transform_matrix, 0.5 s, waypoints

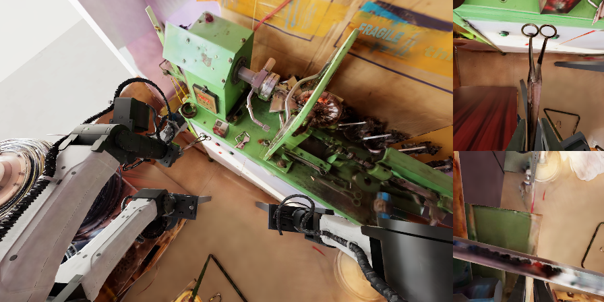R -35 -507 157, -14 -34 -93, -94 35 1, 8. L 175 196 196, 20 -25 -95, -43 -89 15, 17. Camera 57 -2 666, 28 8 -96, 10 -99 -5
right matrix: -0.325 -0.935 -0.140 -0.035 -0.871 0.354 -0.340 -0.507 0.368 0.011 -0.930 0.157; gripper: 0.008
left matrix: 0.882 -0.427 0.197 0.175 -0.375 -0.892 -0.254 0.196 0.284 0.150 -0.947 0.196; gripper: 0.017

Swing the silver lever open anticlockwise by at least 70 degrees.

right matrix: -0.181 -0.980 -0.089 -0.061 -0.896 0.201 -0.395 -0.561 0.405 0.009 -0.914 0.158
left matrix: 0.959 -0.197 0.203 0.140 -0.160 -0.969 -0.188 0.265 0.233 0.147 -0.961 0.186; gripper: 0.011
